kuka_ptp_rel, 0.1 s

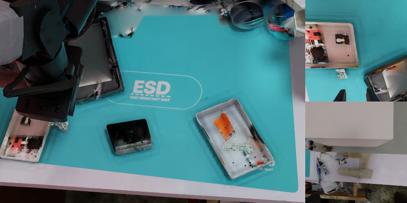R joints -14 77 98 -84 -7 -12, 276 -355 316, 46 2 -89, 0 -100 -2, 92. L joints -21 106 71 -51 -10 -104, 332 221 53, 12 15 -98, 99 -12 10, 27. Camera -2 -6 703, 45 12 -88, 6 -99 -11

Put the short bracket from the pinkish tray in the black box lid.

L: PTP_REL {A1 -0.38, A2 0.74, A3 0.44, A4 -0.55, A5 -0.57, A6 -1.29}
L: GRIP(28.5)
